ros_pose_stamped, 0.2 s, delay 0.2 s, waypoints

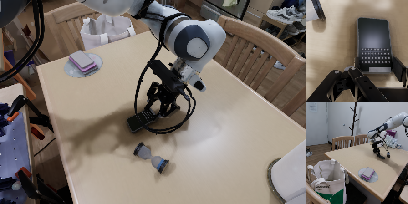R 543 -106 20, -66 -2 -75, -4 100 1, 55. Camera 372 -423 533, 31 55 -78, 87 -49 -1
pose: {position: {x: 0.5428, y: -0.1056, z: 0.0199}, orientation: {x: 0.018, y: -0.936, z: 0.002, w: 0.352}}
gripper: {position: 0.0554}

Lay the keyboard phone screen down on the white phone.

pose: {position: {x: 0.5284, y: -0.0823, z: 0.0689}, orientation: {x: 0.142, y: -0.967, z: 0.031, w: 0.210}}
gripper: {position: 0.0158}
